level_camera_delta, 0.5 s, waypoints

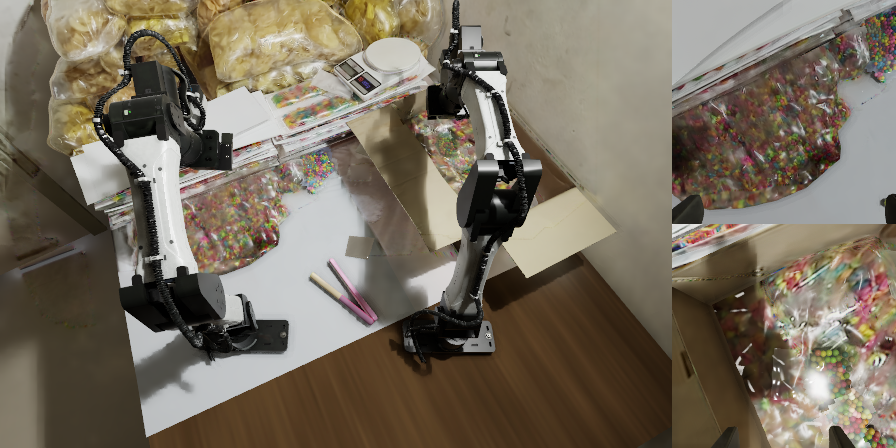R 240 675 675, -2 89 46, 100 0 3, 47. L -264 590 474, 0 89 46, 100 1 -1, 94. Camera 896, -1 88 48, 100 1 0

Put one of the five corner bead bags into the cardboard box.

R301503425497488501499 L500500500
